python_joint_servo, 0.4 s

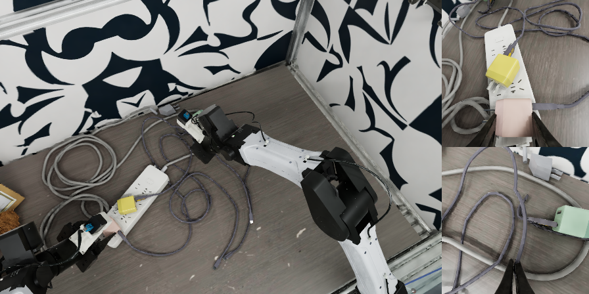R joints 17 133 100 -17 -6 -7, 566 -120 36, 58 29 -77, 45 -89 0, 4. L joints -1 111 69 -18 42 66, 432 188 62, 36 -66 -66, -93 -29 -21, 42. Camera 164 -9 776, 43 -20 -88, -45 -89 -1
right.servo_j([0.290, 2.315, 1.747, -0.304, -0.110, -0.129])
right.gripper.move(0.004)
left.servo_j([-0.022, 1.932, 1.196, -0.311, 0.728, 1.145])
left.gripper.move(0.042)

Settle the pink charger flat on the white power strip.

right.gripper.move(0.000)
left.servo_j([0.012, 2.064, 1.486, -0.595, 0.775, 1.168])
left.gripper.move(0.000)
